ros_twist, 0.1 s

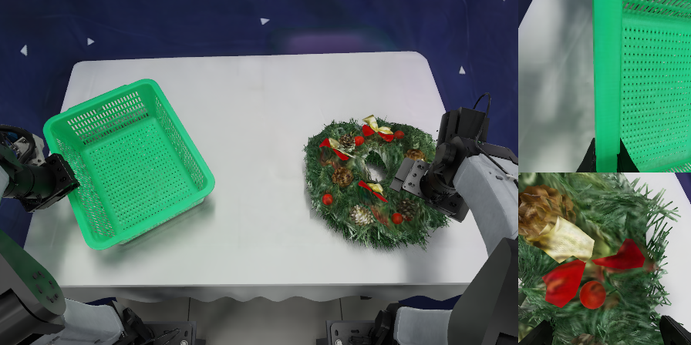R 271 -334 80, 18 -19 -97, -54 -84 6, 92. L 293 385 94, 37 -9 -93, 49 -83 27, 15. Camera -4 3 747, 44 0 -90, 0 -100 0

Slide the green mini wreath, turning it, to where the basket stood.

right_twist: {linear: {x: -0.034, y: 0.008, z: 0.048}, angular: {x: 0.03, y: 0.11, z: 0.00}}
right_gripper: {position: 0.092}
left_twist: {linear: {x: -0.001, y: 0.002, z: 0.003}, angular: {x: 0.00, y: 0.00, z: 0.00}}
left_gripper: {position: 0.054}
